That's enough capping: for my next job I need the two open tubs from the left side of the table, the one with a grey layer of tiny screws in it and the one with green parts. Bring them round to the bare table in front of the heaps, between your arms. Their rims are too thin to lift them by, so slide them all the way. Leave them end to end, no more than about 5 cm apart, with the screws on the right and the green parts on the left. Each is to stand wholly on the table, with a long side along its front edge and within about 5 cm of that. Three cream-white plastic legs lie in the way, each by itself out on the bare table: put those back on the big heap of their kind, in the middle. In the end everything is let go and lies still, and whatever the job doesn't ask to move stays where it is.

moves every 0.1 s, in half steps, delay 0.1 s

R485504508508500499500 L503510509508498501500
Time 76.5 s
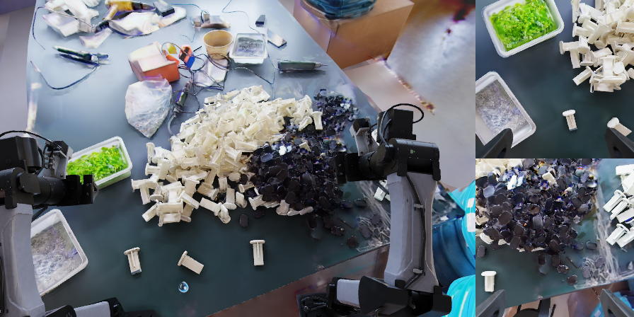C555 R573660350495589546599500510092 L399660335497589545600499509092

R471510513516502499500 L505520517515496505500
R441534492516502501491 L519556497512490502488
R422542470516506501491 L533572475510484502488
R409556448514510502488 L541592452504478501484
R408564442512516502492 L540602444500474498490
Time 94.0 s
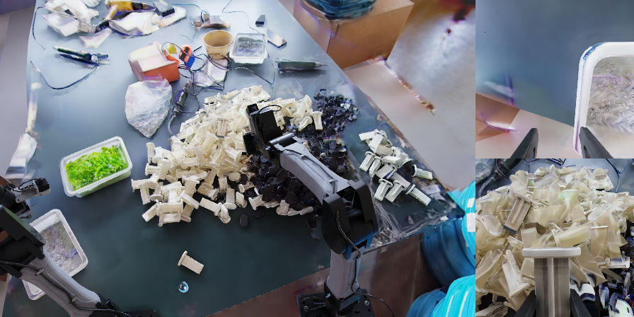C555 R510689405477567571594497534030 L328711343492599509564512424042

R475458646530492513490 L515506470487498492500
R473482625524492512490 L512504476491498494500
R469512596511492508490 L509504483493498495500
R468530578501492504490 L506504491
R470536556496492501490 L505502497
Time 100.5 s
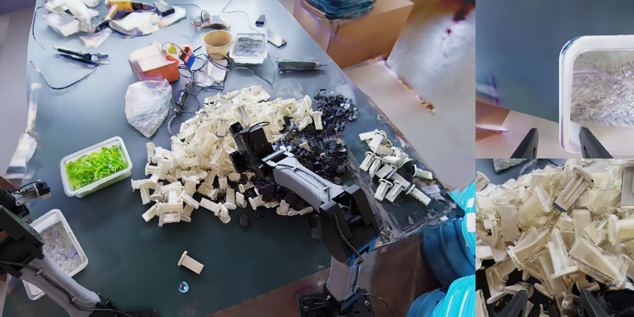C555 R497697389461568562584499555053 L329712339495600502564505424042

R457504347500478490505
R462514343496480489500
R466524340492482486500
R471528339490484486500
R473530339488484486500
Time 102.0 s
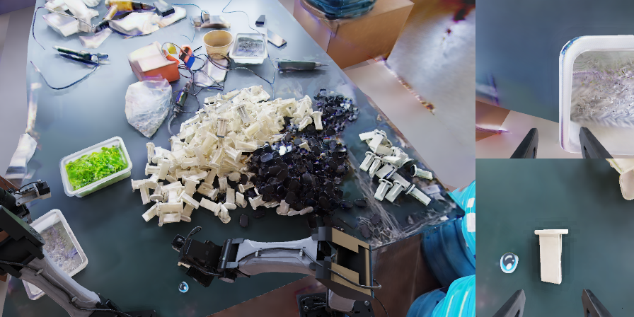C555 R468720306458588523548499588057 L329712339495600502564505424042

R497490493
R497488493
R499490494
R499490492
R499490494
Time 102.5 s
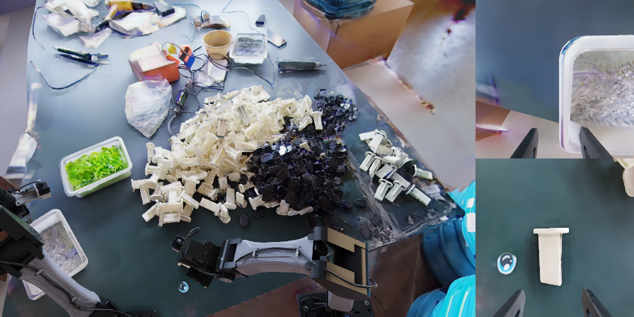C555 R468721306459588523548499588057 L329712339495600502564505424042

R501490496
R502490500
R502490502
R502492502
R502492502
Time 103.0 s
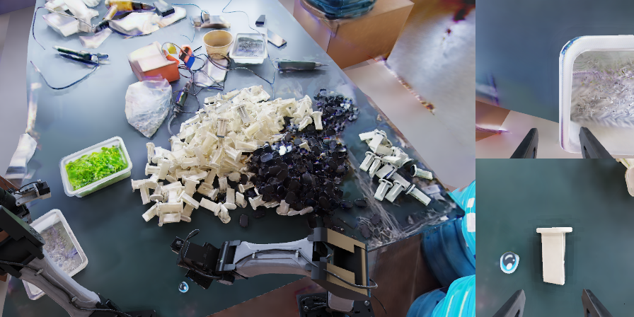C555 R468721305459588524548499588057 L329712339495600502564505424042

R502492500
R500492500
R502496500
hold
hold
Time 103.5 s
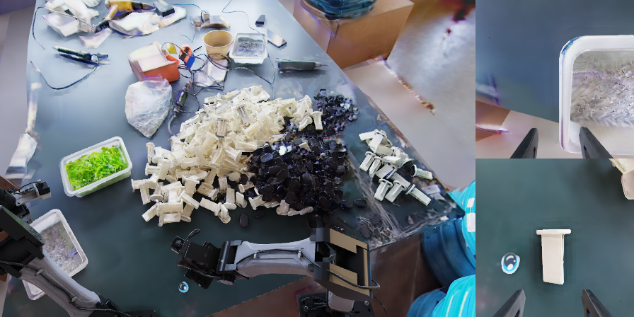C555 R468719305458587524548498588057 L329712339495600502564505424042

hold
R481512507499500506500
R461520514502500513500
R456542519500500510500
R456566521499500504500
R469582517
R475578518497500495500
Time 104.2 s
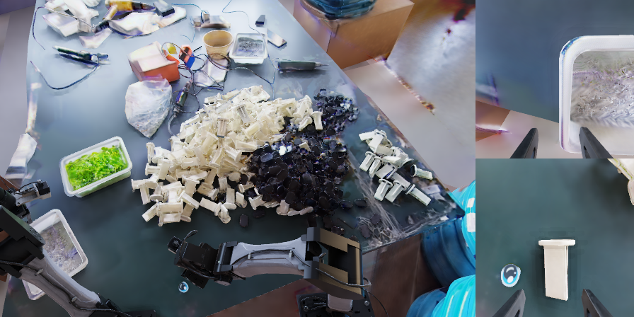C555 R464724306456586525548499588057 L329712339495600502564505424042

R477558518
R479550519
R479540517
R479536515500498502500
R482534513
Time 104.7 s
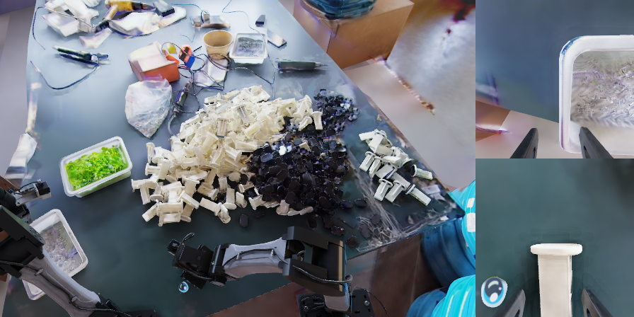C555 R462732307458588525549498587057 L329712339495600502564505424042

R485534514498498500500
R486528512
R488524512
R488522512498498500460
R488522512498498500460
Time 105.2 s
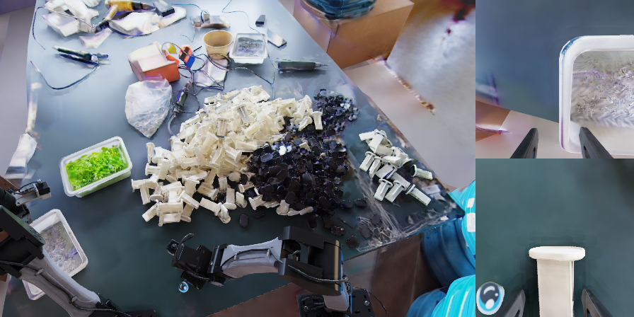C555 R462733307459588525549498587048 L329712339495600502564505424042

R488522512498498500471
R492524511498498500480
R497496516498500500480
R501468520500502502480
R508422536502506502490
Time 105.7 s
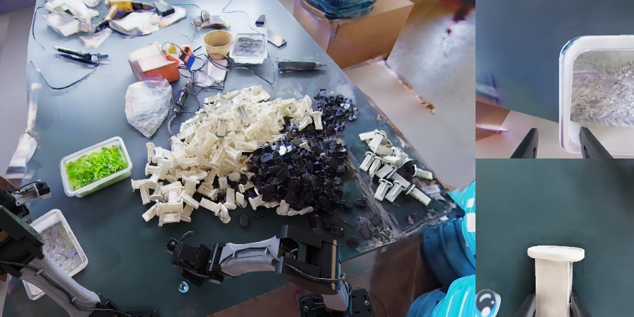C555 R460733309458587525549498587031 L329712339495600502564505424042

R517382543504508503490
R530352564505512505490
R537334581507514507490
R553360604509518506490
R567392617508518503490
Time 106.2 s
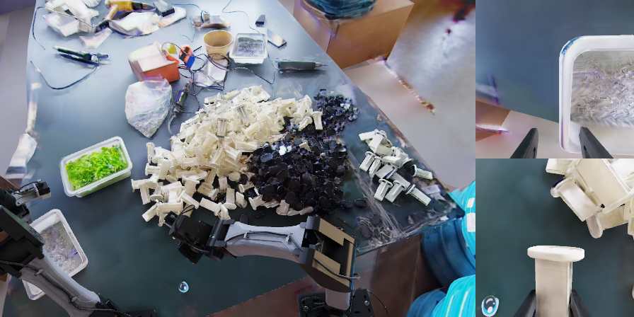C555 R460712324455583533557499582031 L329712339495600502564505424042

R575424622506518499490
R572430626506516501490
R559424628509516508490
R551424628510514510490
R544428633514514513490
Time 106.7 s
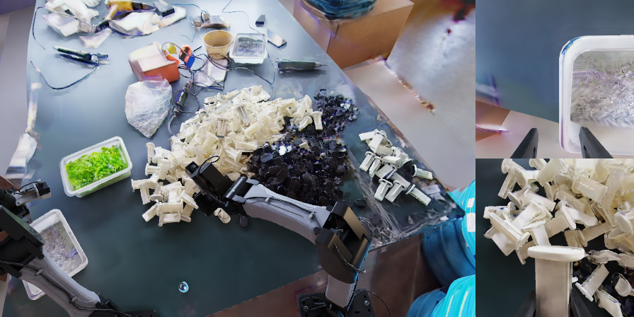C555 R472698352459579545570496571031 L329712339495600502564505424042

R539438639514512515490
R539456641514512515490
R539462643516512515490
R536462644517512517490
R532458647521512518490
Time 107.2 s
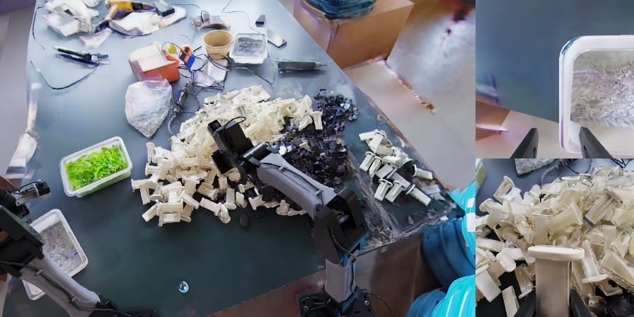C555 R484688383461571559581495559031 L329712339495600502564505424042

R531454653525514520490
R530452655527514523490
R522480636521512520490
R515506616514512515490
R497536587501504506490
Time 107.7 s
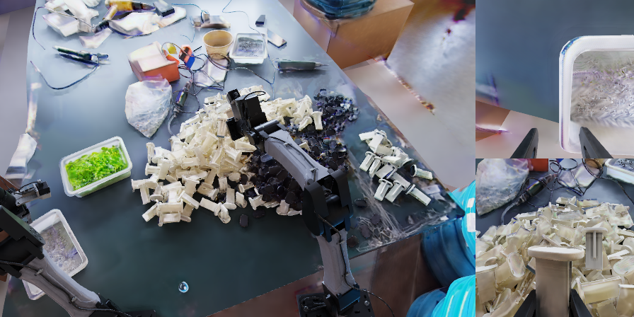C555 R495685417466560572589496545031 L329712339495600502564505424042

R482552568493500503490
R478556545488496500490
R482564523484496497490
R489548504484496497490
R493530495488496498490
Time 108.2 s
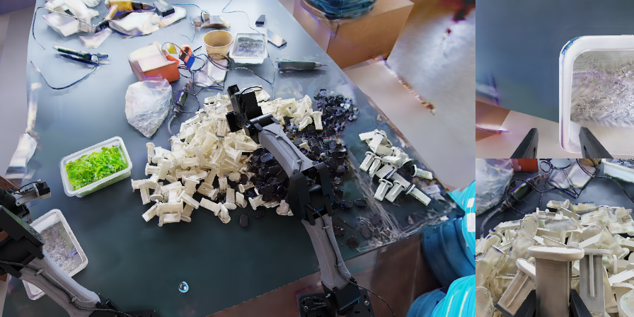C555 R494694431467561573590497543031 L329712339495600502564505424042

R496512489492496501490
R495502491496498501490
R495502493
R495502493
R495502493
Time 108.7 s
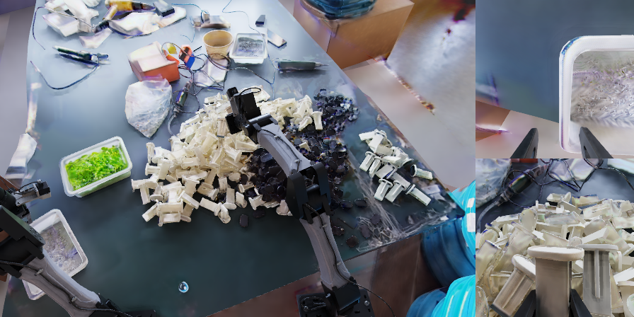C555 R493697430468563571590497543031 L329712339495600502564505424042

R497500493
R497498495
R498498498
R498496498
hold
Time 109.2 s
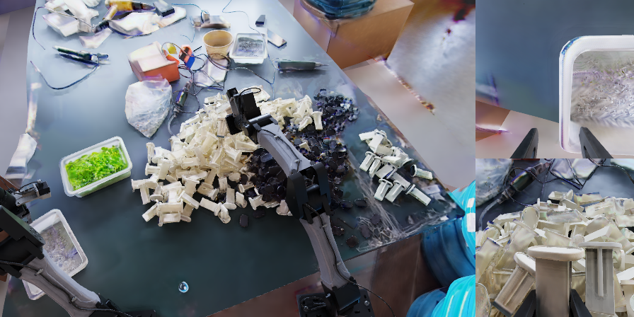C555 R493698430467564569590498544031 L329712339495600502564505424042

hold
hold
R498496500
hold
hold
R498496500
hold
R500496500
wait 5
R500502500
R500508500
R500512500
R500518500
R500522500
R500518502
R497512506
R497506508505500505490
R500500500500500500490
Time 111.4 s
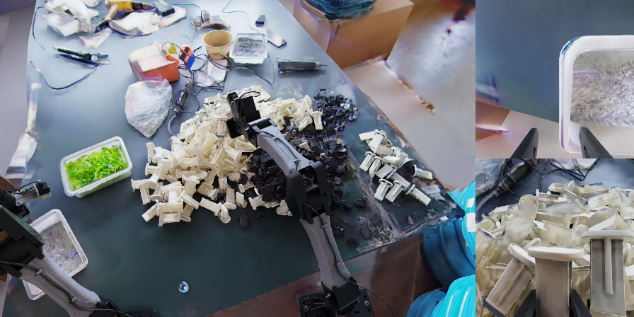C555 R493702429468566568590498544031 L329712339495600502564505424042

R500500500
hold
hold
hold
R500504500
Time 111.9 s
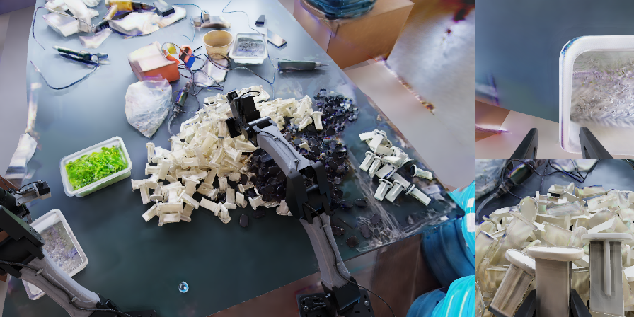C555 R493701429468565568590499544031 L329712339495600502564505424042

hold
R500504502
R500506500
R500508500
R500510500
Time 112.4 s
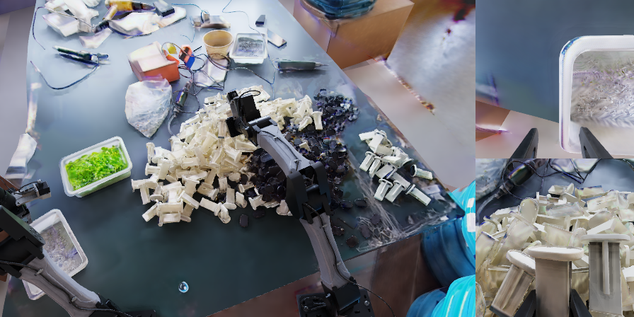C555 R493701429468565568590499544031 L329712339495600502564505424042

R500510500
R500508500500500500524 L503520494495500495500
R500508500500500500524 L504540489490500490500
R498502502502500500519 L507554485486498487500
R497498506504500503500 L507558483484498485500
R500478500506500503500 L509550481484500487486
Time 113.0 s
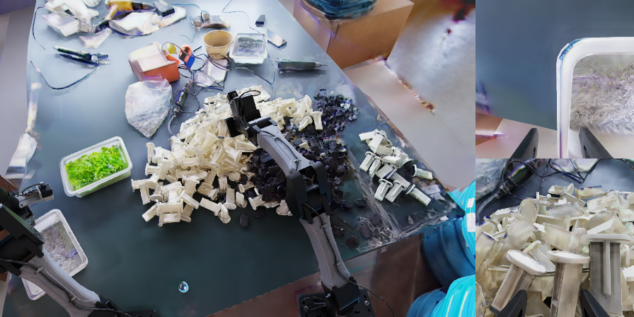C555 R493701429468565568590499544053 L330717339499600499564500424042

R503460494510500504500 L510544479484500489486
R507434483511500506500 L507526481487500492492
R513406474515500507500 L507512483491500494500
R523370459519500509500 L505502485492500497500
R529350446521500510500 L505498485492500499500
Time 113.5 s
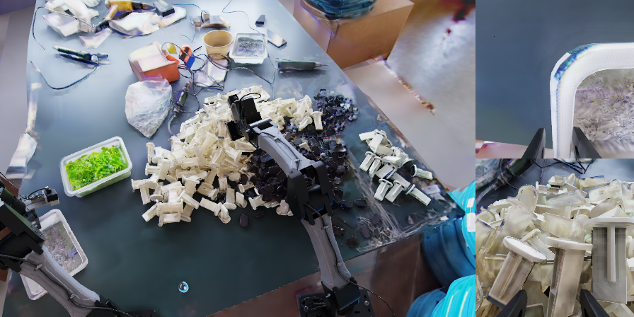C555 R495703427469568566590499544053 L331724338504600494564493424028

R548360433515502507500 L505498485492500499500
R563380428508504503500 L505498485492500499500
R584418423498508500500 L505498485492500499500
R605454420489510496500 L502498488494500499500
R614480416479512490500 L500498490
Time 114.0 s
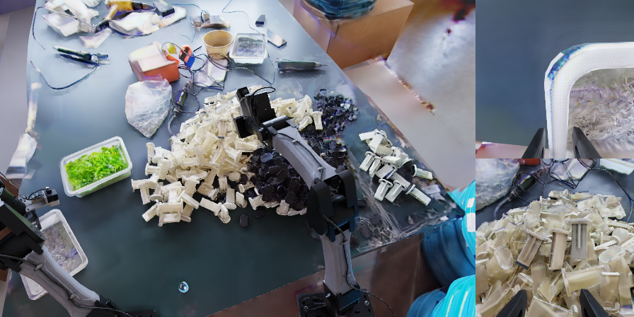C555 R504683413468564569590499543053 L331724337505600493564491424028

R612490416475512490500 L499498494
R590490424479510490500
R575490430481508493500
R548490447487504494500
R531492463492502497500
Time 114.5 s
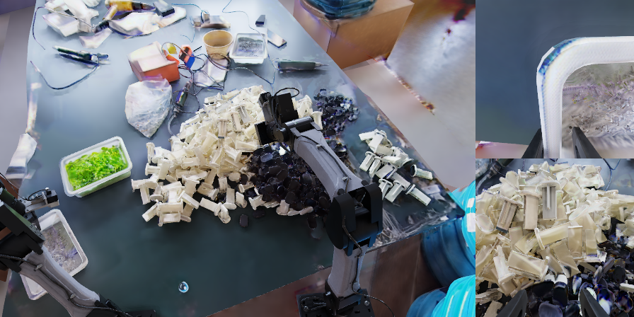C555 R521681402477574563593499536053 L331724336505599491564490424028

R519494471
R516490476
R516484478
R516480480
R513480484
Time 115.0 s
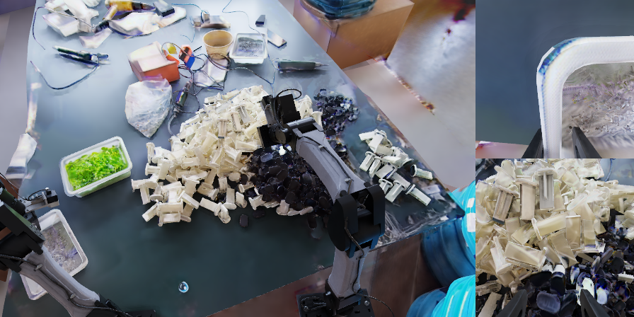C555 R522682400478576561594499535053 L331724336505599491564490424028

R510488491
R503500496
R500510498
R500510500
R500506502
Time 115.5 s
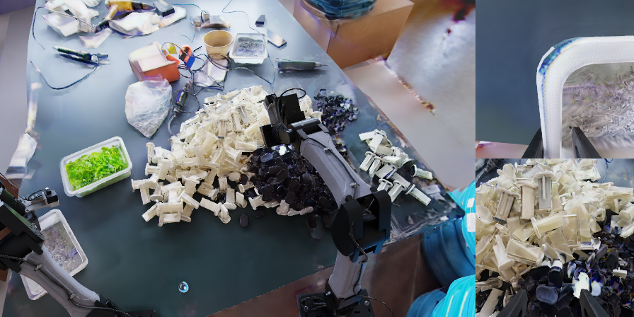C555 R524680398478575562594499535053 L331724336505599491564490424028

R498504502
R500504502
R500504502
R500504502
hold
R500504502
R500504502
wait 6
L500500502500500500472
L500504502500500500471
L500504502500500500490
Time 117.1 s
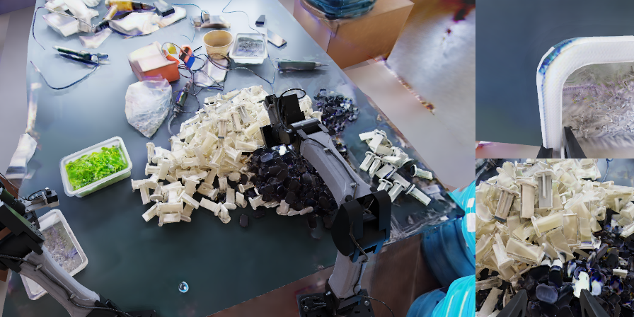C555 R524680398478576562594499535053 L331724336505599491564490424007

L500504500
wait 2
L531512495496494487496
L563516488494490475496
L565518487494490475496
L585518480491482470496
L604514471488474463496
L619510466486466461496
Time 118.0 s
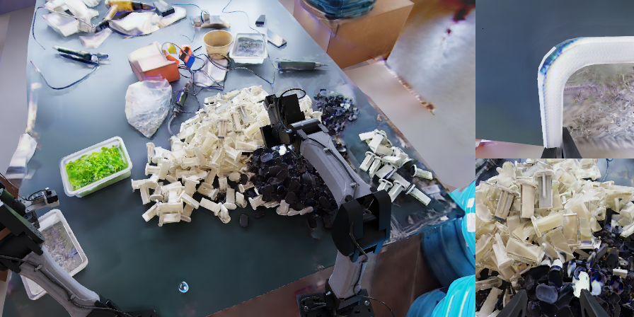C555 R524680398478576562594499535053 L331724336504600493565492424005

L635506458484456461496
L647500456483452459495
L654498455483448459495
L655498459485448459496
L657496462486446461496
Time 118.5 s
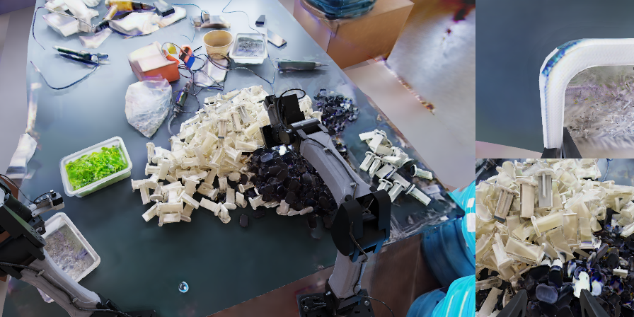C555 R524680398478576561594499535053 L339724331505600492575491434005

L657492462488448461496
L659496462488450461496
L659498462490454464496
L661500458490458464496
L640498467490466462496
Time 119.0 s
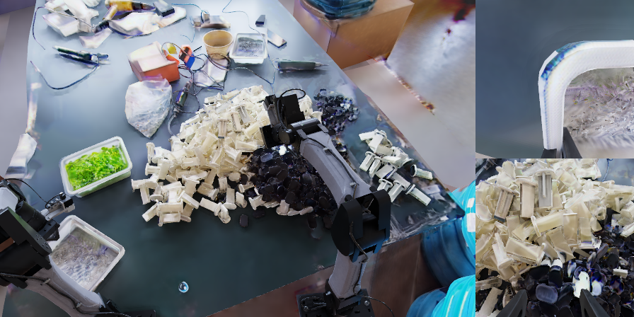C555 R524680398478576561594499535053 L353724326507599492587490452005

L640502467492466462496
L640498465492466464496
L655494457492466464496
L644492464488472461496
L638492463490472462496
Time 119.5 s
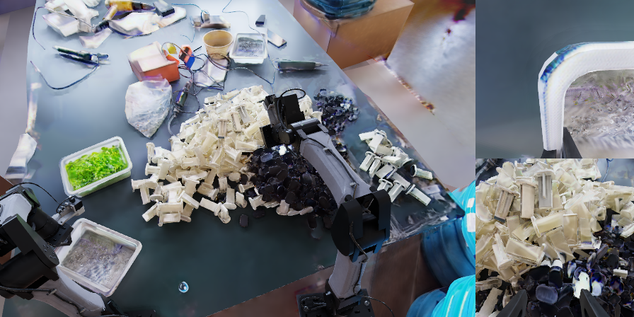C555 R524680398478576562594499535053 L364724323507599492593490464005

L639494461490472464496
L654492453492472466496
L637492460492478464496
L635492460492478464496
L631494459492478466496
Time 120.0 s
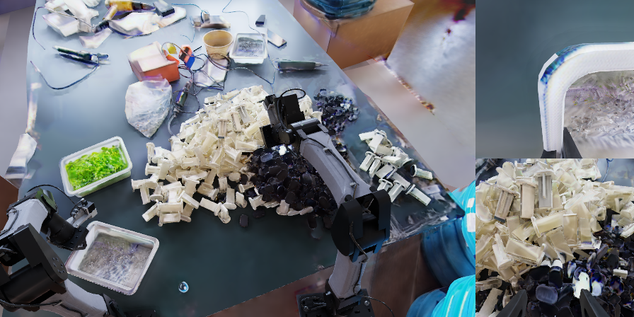C555 R524680398478576562594499535053 L376724320509599492596489473005

L653486457494476466496
L644486455492476466496
L643490457490474464496
L623492466493474470496
L623488468498476475496
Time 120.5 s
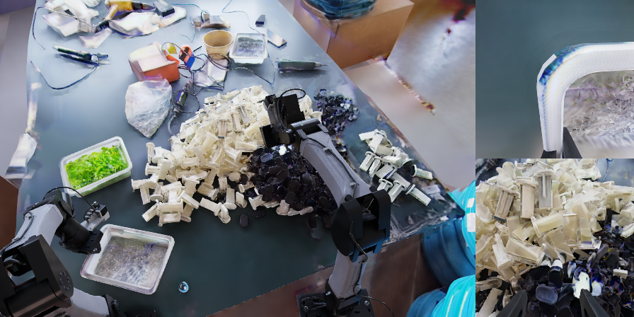C555 R524680398478576562594499535053 L389725316511599492597488481005

L633490470498480473496
L632492474501478472496
L631496480501478472496
L633498484503476472496
L632500488503478472496
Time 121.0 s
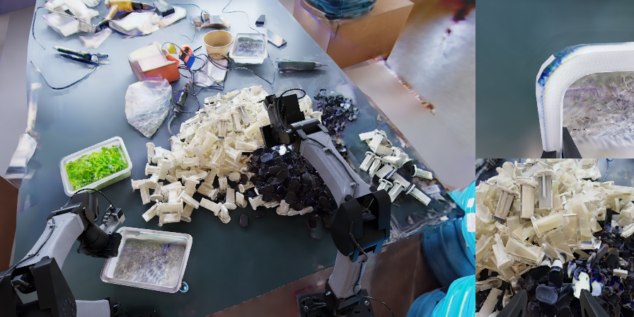C555 R524680398478576562594499535053 L404725314509599493599491487005

L633502492505478470496
L637504495505478468496
L638502497505480468496
L638494501504482466496
L637488505504484464496
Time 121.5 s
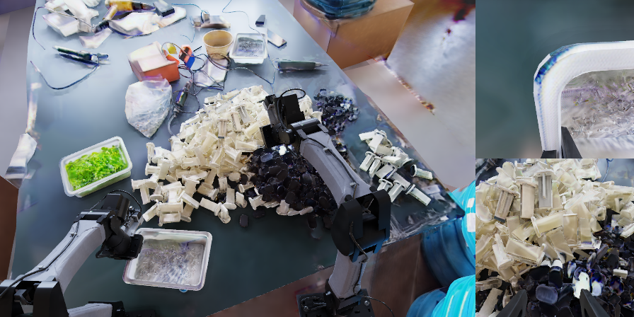C555 R524680398478576562594499535053 L420725313507600495599493490005

L638484511506488465496
L635486517507492469496
L634488523507492469496
L642486526508496467496
L653488530510498465496
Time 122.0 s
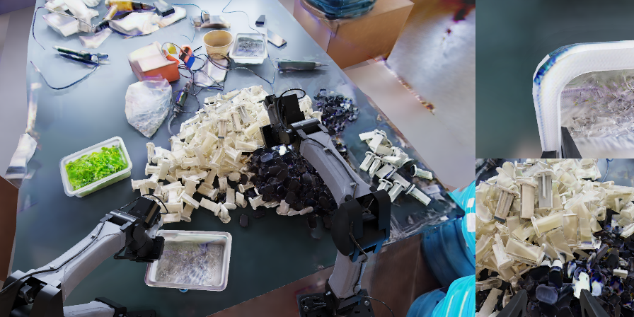C555 R524680398478576562594499535053 L434725311507600495599493492005

L661486531511498461496
L653484530511498461496
L641484530510498455496
L657482531511496459496
L661480533511496457496
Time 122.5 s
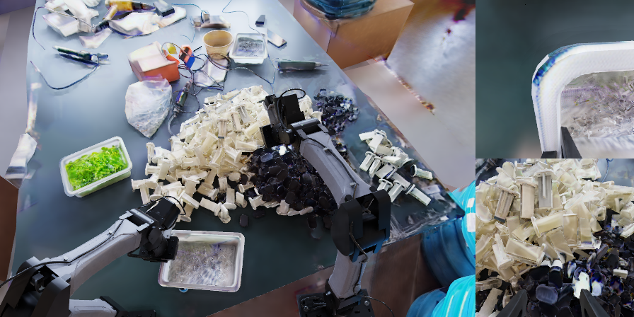C555 R524680398478576562594499535053 L445725311505600495599494491005

L651478532511494457496
L659472533512494455496
L653470530513492458496
L663466530513488460496
L643466532513490460496
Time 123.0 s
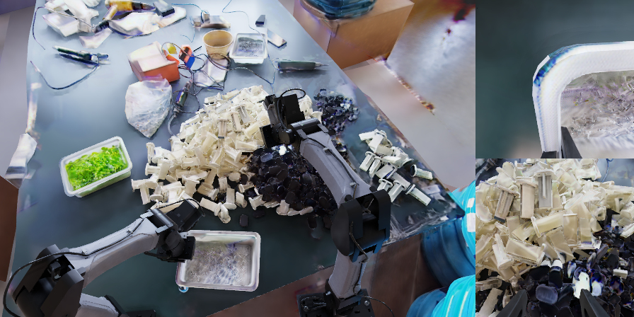C555 R524680398478576562594499535053 L459725311507600495599492493005

L645468533513488460496
L649470531513484460496
L638474534513486460496
L650472534515482458496
L655466532515476458496
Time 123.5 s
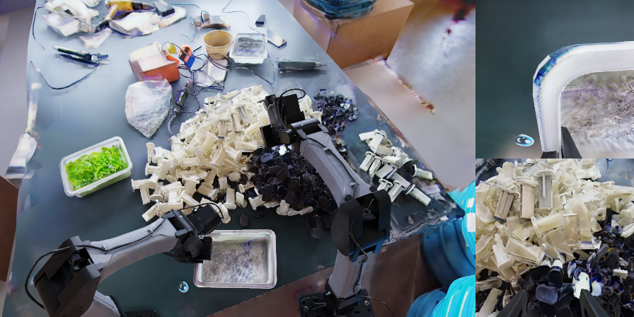C555 R524680398478576562594499535053 L470725310507600496600492498005

L647464533515480458496
L652462534516476456496
L652464534515472458496
L642468536515476458496
L650464536515472458496
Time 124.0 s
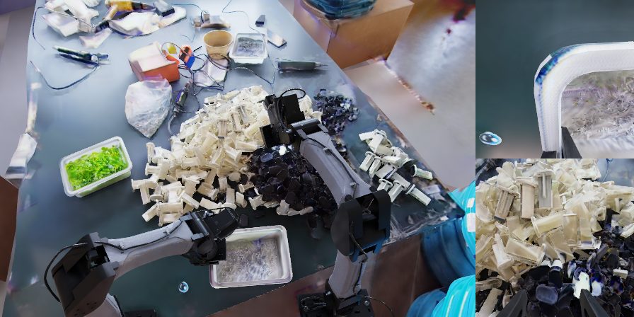C555 R524680398478576562594499535053 L481725309508600498599492508005

L656468535513470458496
L646464537515474458496
L654464536515472458496
L654466536515472458496
L644462537515476458496
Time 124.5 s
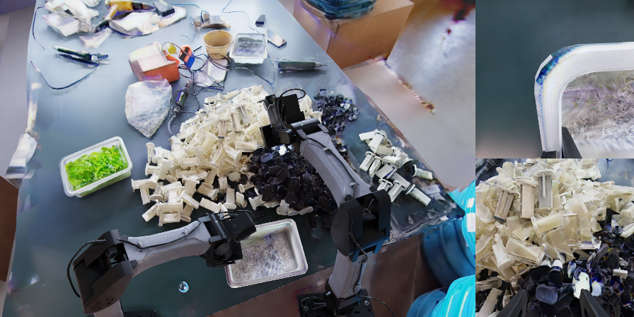C555 R524680398478576562594499535053 L492725309509600499598492520005

L648462537515476458496
L642464538515480458496
L645464541515480458496
L625466540517486458496
L611466537517490458496
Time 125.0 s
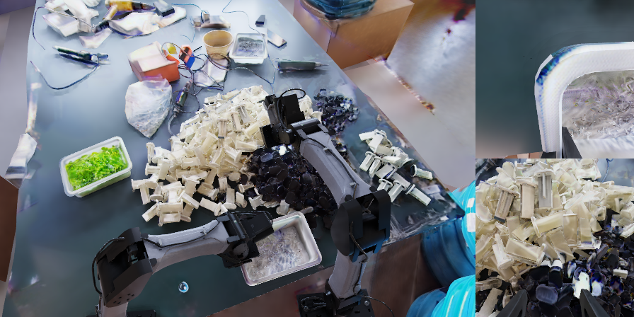C555 R524680398478576562594499535053 L503725310509600500595491530005

L575476525513494470496
L554478519510494479496
L546480516509494481496
L533486510506494487496
L523492506505494493496
L514498502505494497496
L510502502502494498496
L504506501502494500496
L500510498502494502496
L500504498502494502536
L500494498502494502536
L500494498502496502524
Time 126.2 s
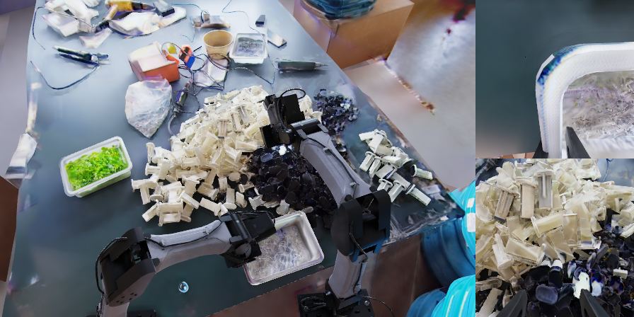C555 R524680398478576562594499535053 L504725310509600500594491532027

L502494498
L504494501
L508496501
L500500500500500500500
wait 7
L498478500
L496458499
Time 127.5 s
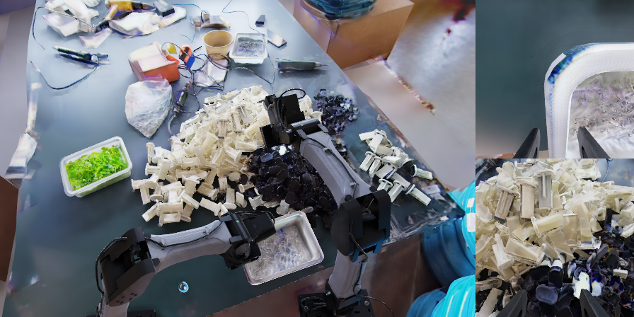C555 R524680398478576562594499535053 L503726310508600499594493532039

L496426499
L494400499
L481386505
L468380509
L435396534504500503500
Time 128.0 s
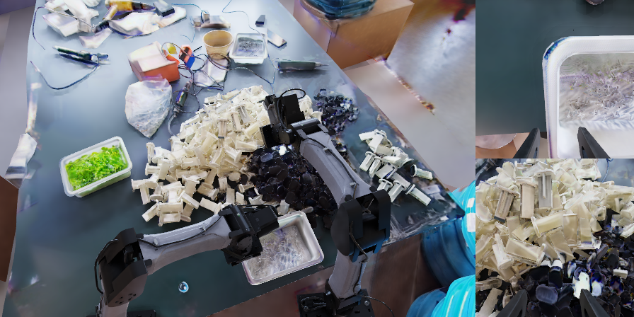C555 R524680398478576562594499535053 L503715310507600499594494533039

L407416559507500509500
L380448587512500514500
L369468601516502515500
L368478609518504515500
L364488607517506517500
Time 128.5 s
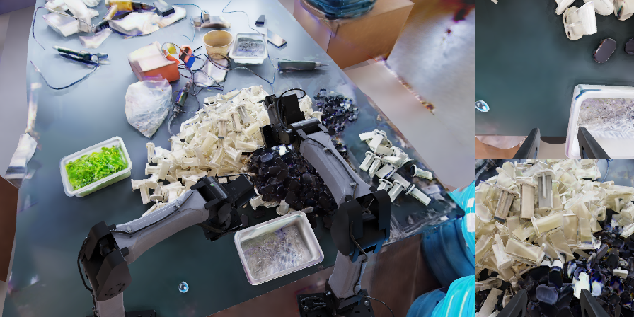C555 R524680398478576562594499535053 L486705326502600503592497539039

L364494605517508519500
L366498605517508519500
L368496607519510519500
L371498614519510519500
L374502621521510520500
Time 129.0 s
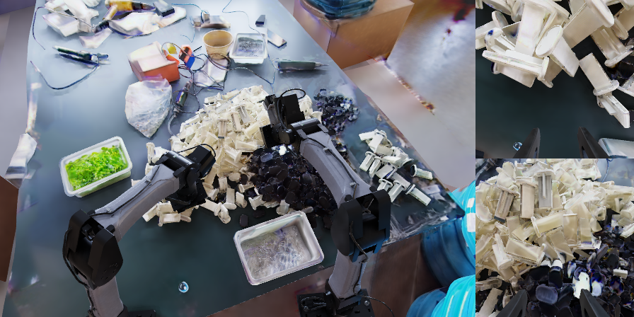C555 R524680398478576562594499535053 L459705348490599509590505543039

L379506627521510520500
L382508634521508520500
L381506636521508520500
L380502636521508522500
L378502633518508523500
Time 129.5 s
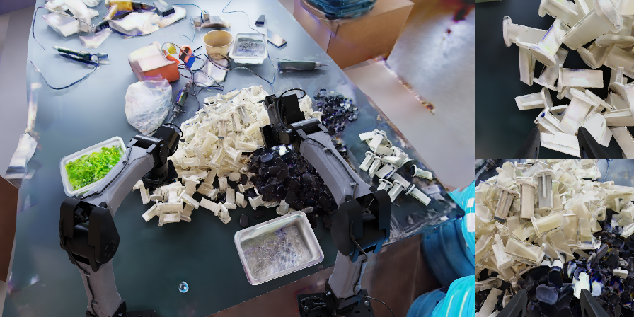C555 R524680398478576562594499535053 L432707368479597513588513545039

L378502635520508524500
L376504635520508524500
L381506628520506524500
L388506621520504524500
L415512595515506521500
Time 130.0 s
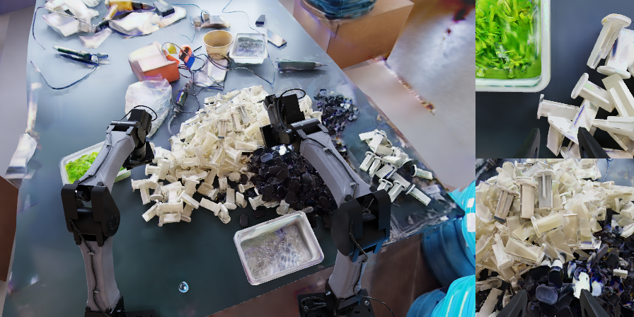C555 R524680398478576562594499535053 L408710390468593520586520547039

L437516570511506516500
L466510547508506512500
L482502535509506508500
L490494533511504506500
L491494529511504506500
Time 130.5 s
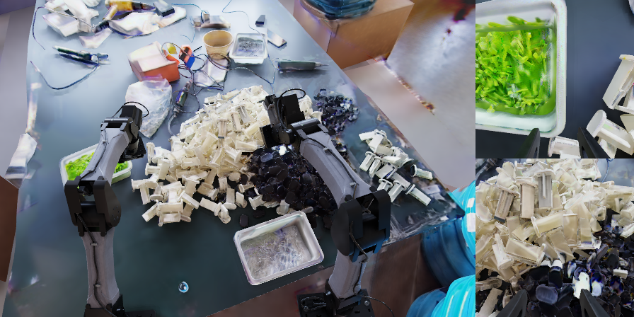C555 R524680398478576562594499535053 L399713397463591521585524546039

L493494529511502506500
L491494529511502506500
L494494525510502504500
L495498519508502503500
L496500511
